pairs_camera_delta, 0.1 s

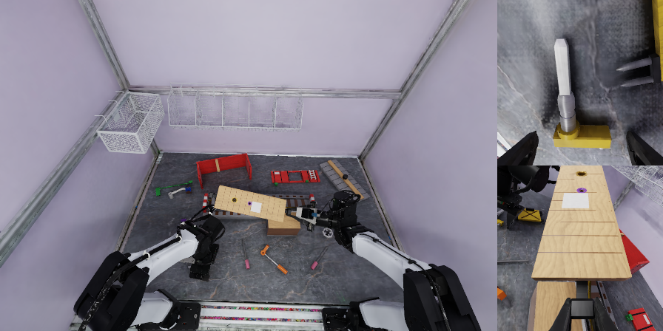R 150 171 753, -91 -9 40, 20 -95 24, 20. L -151 382 775, 5 72 69, 20 -68 70, 79. Camera 859, 1 -64 -77

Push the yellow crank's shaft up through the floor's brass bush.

R: position x=+0 y=+0 z=+0 rotation rx=+0.1 ry=+0.0 rz=+0.1 grip=-20 | L: rotation rx=+0.0 ry=+0.1 rz=+0.1 grip=-4
